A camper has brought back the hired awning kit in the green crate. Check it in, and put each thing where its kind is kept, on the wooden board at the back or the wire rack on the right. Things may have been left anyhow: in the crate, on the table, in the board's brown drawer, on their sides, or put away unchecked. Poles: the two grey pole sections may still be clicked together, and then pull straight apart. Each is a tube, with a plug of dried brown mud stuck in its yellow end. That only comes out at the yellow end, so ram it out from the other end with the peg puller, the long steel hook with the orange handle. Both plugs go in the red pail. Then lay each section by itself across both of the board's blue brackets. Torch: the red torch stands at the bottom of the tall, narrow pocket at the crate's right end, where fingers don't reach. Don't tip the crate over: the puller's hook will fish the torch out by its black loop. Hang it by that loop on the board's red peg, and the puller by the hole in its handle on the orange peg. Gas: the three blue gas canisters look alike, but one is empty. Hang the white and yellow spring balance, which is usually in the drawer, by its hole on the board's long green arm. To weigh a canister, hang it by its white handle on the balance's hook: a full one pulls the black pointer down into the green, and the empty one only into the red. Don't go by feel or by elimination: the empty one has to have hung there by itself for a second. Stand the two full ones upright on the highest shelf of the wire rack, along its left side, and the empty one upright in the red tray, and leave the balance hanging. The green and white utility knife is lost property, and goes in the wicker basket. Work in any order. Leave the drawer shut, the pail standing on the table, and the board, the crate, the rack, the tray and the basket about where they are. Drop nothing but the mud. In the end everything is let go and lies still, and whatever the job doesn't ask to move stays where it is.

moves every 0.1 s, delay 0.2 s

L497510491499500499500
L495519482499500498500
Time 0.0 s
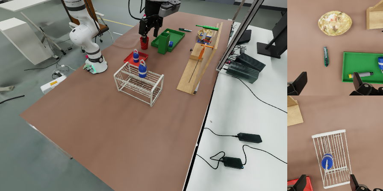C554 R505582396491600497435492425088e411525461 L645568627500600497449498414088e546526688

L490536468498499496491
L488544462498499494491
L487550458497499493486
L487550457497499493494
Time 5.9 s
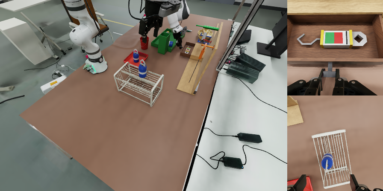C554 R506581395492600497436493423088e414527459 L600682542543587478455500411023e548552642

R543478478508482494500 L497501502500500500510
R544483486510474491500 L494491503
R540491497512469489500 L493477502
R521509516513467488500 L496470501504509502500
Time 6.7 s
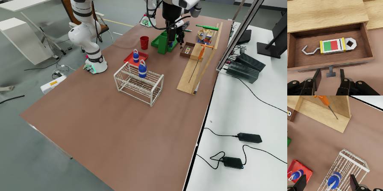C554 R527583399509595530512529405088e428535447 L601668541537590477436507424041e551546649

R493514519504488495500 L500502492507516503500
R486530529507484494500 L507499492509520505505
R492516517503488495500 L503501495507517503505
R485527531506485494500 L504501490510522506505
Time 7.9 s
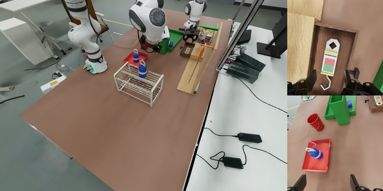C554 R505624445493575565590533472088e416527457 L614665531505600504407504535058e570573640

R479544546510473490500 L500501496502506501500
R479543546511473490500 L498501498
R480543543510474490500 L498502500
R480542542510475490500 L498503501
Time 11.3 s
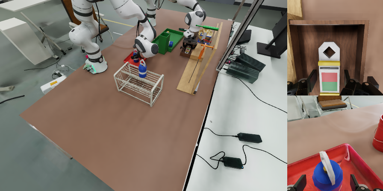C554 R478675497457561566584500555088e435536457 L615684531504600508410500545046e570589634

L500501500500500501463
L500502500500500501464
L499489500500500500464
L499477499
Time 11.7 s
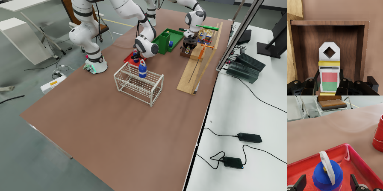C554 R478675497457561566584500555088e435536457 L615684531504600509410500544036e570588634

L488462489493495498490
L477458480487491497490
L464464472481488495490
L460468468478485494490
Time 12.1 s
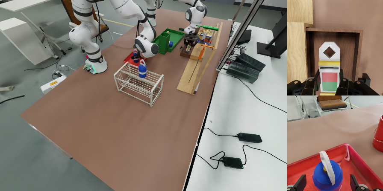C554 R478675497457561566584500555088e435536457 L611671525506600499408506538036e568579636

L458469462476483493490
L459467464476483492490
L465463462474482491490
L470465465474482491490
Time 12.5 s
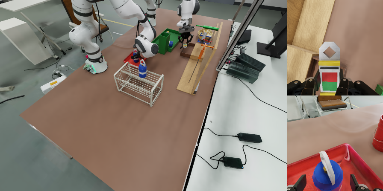C554 R478675497457561566584500555088e435536457 L594656509519593469403523509036e561561641

L483478479483488494490
L492481482485489495490
L499481485486490496490
L493476480483489494490
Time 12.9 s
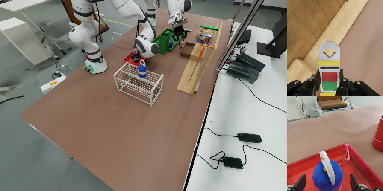C554 R478675497457561566584500555088e435536457 L585646499534580451406530484036e550555640

L490479483485489495490
L497476481482488494490
L501480485484489495490
L502476481481487493490
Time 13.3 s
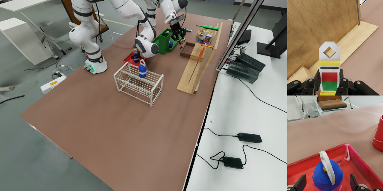C554 R478675497457561566584500555088e435536457 L582637492548565441412530462036e540555637

L500479484484489495490
L503470479478486493490
L510465478472481492490
L512463477472481490490
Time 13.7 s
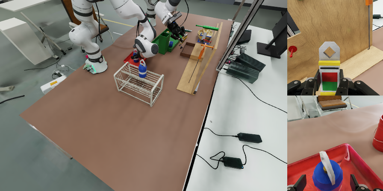C554 R478675497457561566584500555088e435536457 L583626484565542437425521437036e529560632

L505473479477485492490
L512481487484489495490
L512484490489493497490
L504493496495497499490
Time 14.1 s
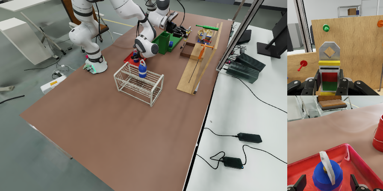C554 R478675497457561566584500555088e435536457 L587614476583512445444503417036e522570626

L501497499
hold
hold
hold
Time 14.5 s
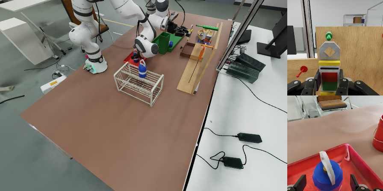C554 R478675497457561566584500555088e435536457 L588612475584509447447500415036e523575624

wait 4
L501497499
L503495499500500501490
L503494498
L504495498501500502490
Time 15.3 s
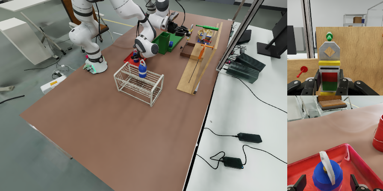C554 R478675497457561566584500555088e435536457 L588611475584509447447499415036e523575624

L503496498
L503496498
L503496498
L503496497501500502490
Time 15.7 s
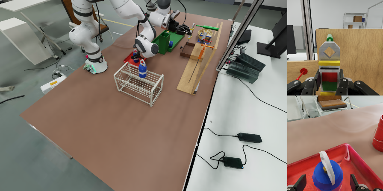C554 R478675497457561566584500555088e435536457 L590609474584510447447499415036e525574625

L504497497
L506498497
L506500497
L503501496
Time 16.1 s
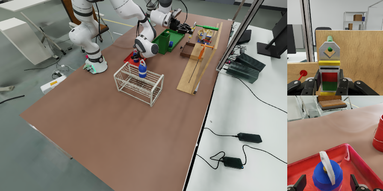C554 R478675497457561566584500555088e435536457 L592607474584512447447499416036e526575624

L504500496
L506500496
L506500496
L505501496
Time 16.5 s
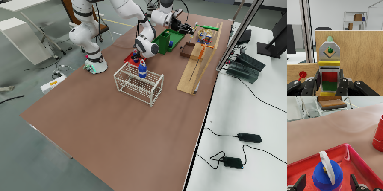C554 R478675497457561566584500555088e435536457 L594607473584512447447499415036e528577624

L505501496
L505501497
L506500496
L505500496
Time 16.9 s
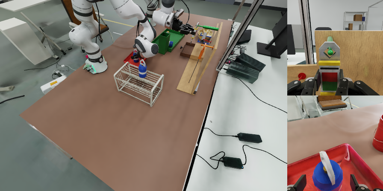C554 R478675497457561566584500555088e435536457 L595607472584512447447499415036e529579623

L504500496
L505503497
L505504497
L503504497
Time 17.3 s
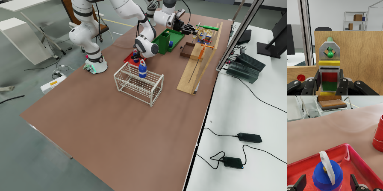C554 R478675497457561566584500555088e435536457 L598607470584512447447499415036e531582622

L501502498
hold
hold
hold
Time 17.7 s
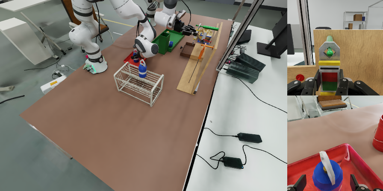C554 R478675497457561566584500555088e435536457 L599608470584512447446499416036e532584622

R500500500500500500460 L500500500500500500514
R500500500500500500460 L500500501500500500514
R500501501500500500460 L499500501500500500514
R499501501500500500460 L499500501500500500508
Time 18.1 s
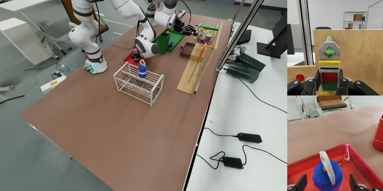C554 R478675497457561566584500555075e435536457 L599608470584512447446499416042e532583622

R499501501500500500460 L487499507
R500501501500500500460 L477498515
R501488501500501500460e489494496 L476507527504499508477
R501475501500501500460e481488500 L485520534509498516477
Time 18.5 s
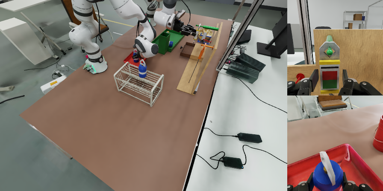C554 R478675498456561566584500555056e434536457 L594608472583512446446499416050e530578624

R516460505497510502490 L510541537516498526460
R529455511494518505490 L524553536518498532462
R545458522492526507490 L520556541516498529471
R551463524491531510490 L507551546512499522480
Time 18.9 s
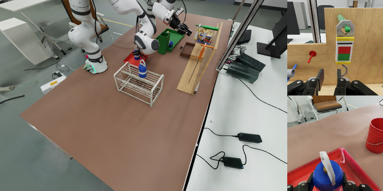C554 R485662499464563569591506542056e428532459 L595622487575549456451498413020e531562631

R556465522490533509490 L490549553509499516489
R555463522490532509490 L490545554508499513500
R555463523490533509490 L495544555506499512500
R556464522490533509490 L493545555506499512500
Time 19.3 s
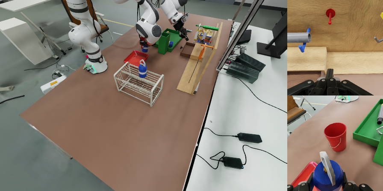C554 R508648508488570571597523494056e421528466 L596643507560572467453499412000e539554638

R558470516490536507490 L493545555506499512500
R560473510490538505490 L493544554507499512500
R559483500490539500490 L493544553506500512500
R557489494491539497490 L493544553506500512500
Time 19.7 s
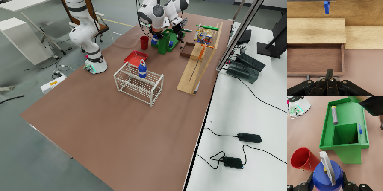C554 R533635514516580558576528441056e418527472 L594662530548584475455500411000e543547645

R555500485492540493490 L499542537504499509500
R546505481492534493490 L505540519503499506500
R531504487495523494490 L503523502
R524503484496519495490 L510511494
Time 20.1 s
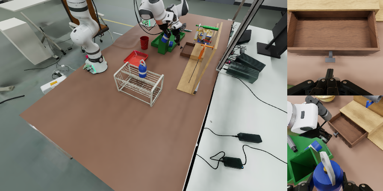C554 R555634509548582531534515407056e422528474 L594679546536591482456500410000e548547647

R525501484496518493490 L510498495
R522508485495517494490 L516504494
R519508490497515495490 L507507497
R519498490497513494490 L504503496
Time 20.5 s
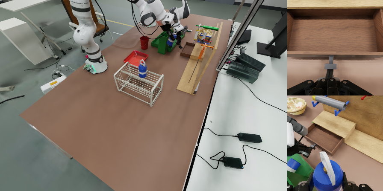C554 R564638504559580513510509401056e428531478 L597682544536592482456500410000e550550644

R520503486496514494490 L514500493
R520504486496516493490 L514500494
R518500490496512493490 L511501496
R527500484495519490490e506531565 L513502493
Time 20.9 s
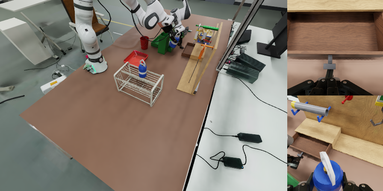C554 R570640499564577498492505400056e432535489 L601682541536592482456500410000e552552643

R522500483497518492490 L512500492
R535503479494519490490 L527501488
R540506473496523490490 L530503486
R545501462495519493490 L530501484
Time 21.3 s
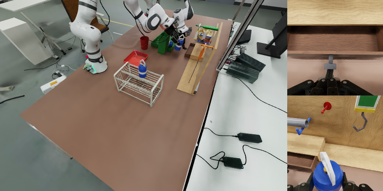C554 R580643494569568476466502406056e437549512 L608682538536592482456500410000e556557642

R539501475497509496490 L523502488
R525496480 L513502492
R519492480 L513500493
R509499495 L508501496
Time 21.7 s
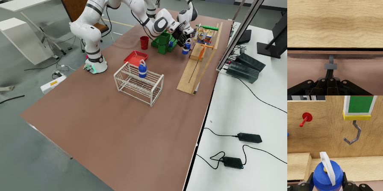C554 R595644480568561459449499414056e445564520 L619683533536592482456500410000e560562640

R502500501 L503501499
R500498500 L504500499
R500497498 L504500499
R500497497 L504500499
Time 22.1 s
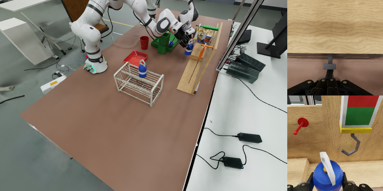C554 R597644480568562460450499414056e448565517 L620683532535592483456500410000e561564639

R500497497 L504500499
R500498498 L504500499
L504500499
L504500499
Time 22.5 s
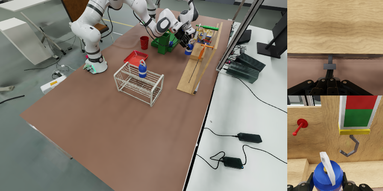C554 R597644479568562460449500414056e448565517 L620683532535592483456500410000e561563640

L504500499
L504500499
L504500499
R504498492 L495493504
R508496483 L485486509
R507498480 L483482530500500501514
R504501483 L487484546501500502506
R497508491 L503492562502500504513
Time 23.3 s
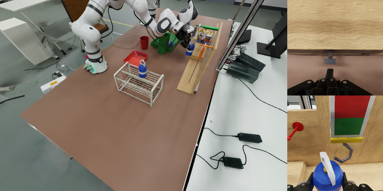C554 R599642473568561459449500414056e449564515 L615678536535592483455500411002e560557644

R495511492 L509498567502501506505
R496517494 L510500567502501507517
R500521497 L509498567502501507509
R502522500 L507497566503501506517
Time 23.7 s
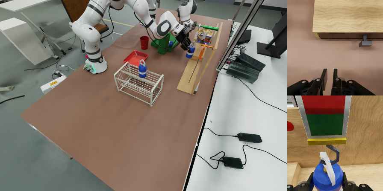C554 R598646469567562460449500414056e451565513 L619676563528595486455500411017e559545657

R502519500 L507497565503501506509
R501509500 L508498566502500506517
R501504500 L509497566502500507509
L508497566502501506517
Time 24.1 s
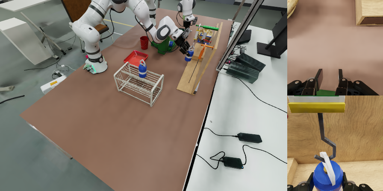C554 R598653469568562460449500414056e453568513 L623675590520597490454500411035e559536671

R500502500 L508497565502501506509
R500502499 L507498565503500506508
R500502499 L509497566503500507500
L509497563502501506500
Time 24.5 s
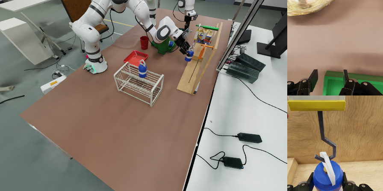C554 R598653469568561460449500414056e453569513 L628674615513599493454500411053e557531681

L508497560502501506500
L505498550502500505500
L506498541502500504500
L504499528
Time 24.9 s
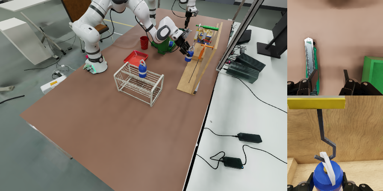C554 R598653469568562460449500414056e453569513 L632672643503600498453499412053e554528689

L502500520501500502500
L499500508
L499500503
hold
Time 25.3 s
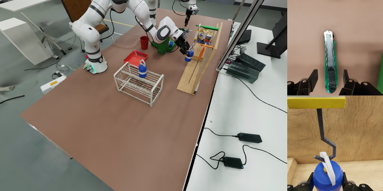C554 R598653469568562460449500414056e453569513 L634672652501600499452499412053e553528691

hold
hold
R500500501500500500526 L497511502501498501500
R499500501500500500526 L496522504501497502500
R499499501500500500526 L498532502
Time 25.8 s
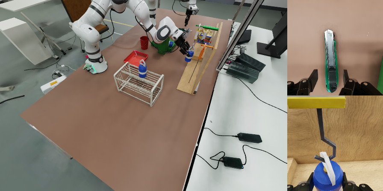C554 R598653469568562460449500414056e453569513 L634672652500600499453499412053e554528691

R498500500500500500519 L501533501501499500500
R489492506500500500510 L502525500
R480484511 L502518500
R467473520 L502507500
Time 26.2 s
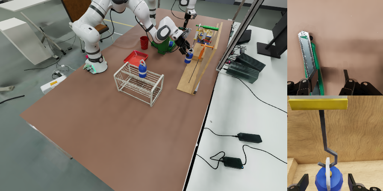C554 R598653469568561460449500414082e450567515 L632685653498600500455499411053e563532690

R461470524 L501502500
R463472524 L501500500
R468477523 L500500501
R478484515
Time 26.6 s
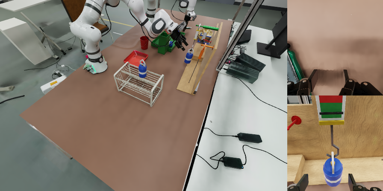C554 R585641479568561460450500414082e439559521 L633687653499600500455500411053e565534689

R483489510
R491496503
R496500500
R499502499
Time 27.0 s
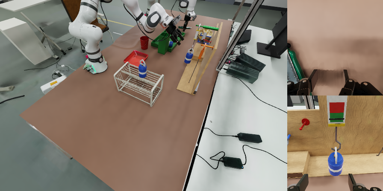C554 R578635484568561460449500414082e431554524 L633687653499600501455500411053e565534689

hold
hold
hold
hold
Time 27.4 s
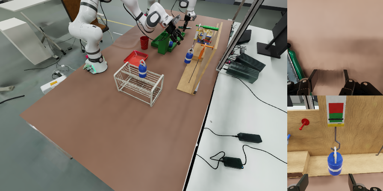C554 R578635484568561460449500414082e431554524 L633687653499600501455500411053e564533689

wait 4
R506508494501499501500 L500488500
R513515488501499502500 L500476500
R524525477502498504500 L499467512500494500500
R530531475503497505500 L499468523499488500500
R529531479503497504500 L502480533499484500500
R526526483502498503500 L503489534499483500500
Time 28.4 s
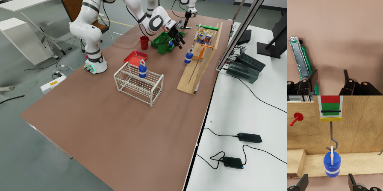C554 R585645476565566463451500413082e440556517 L633676658499600501464501407053e557529691

R522524491 L502497525499487500500
R522524492 L501497517499491499500
R519518492 L500498505500496499500
R514514494
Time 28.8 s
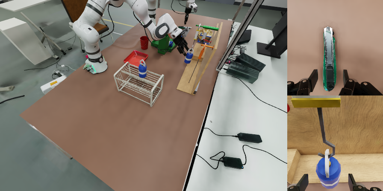C554 R595655470564569465452500412082e452561508 L634672669500600500483500401053e551527694

R507506498
R502503499
hold
hold
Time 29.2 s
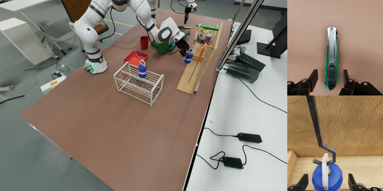C554 R598658468564568465452500412082e456566506 L634672670500600500484500401053e550527694

hold
hold
hold
hold
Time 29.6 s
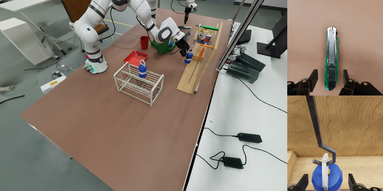C554 R598658468564569465452500412082e456566506 L634672670500600500484500401053e551527694

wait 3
R500500500500500500460 L500511501500503501500
R499499501500500500460 L499522501500505501500
R500499501500500500460 L500531501500504500500
R500500500500500500460 L501531501
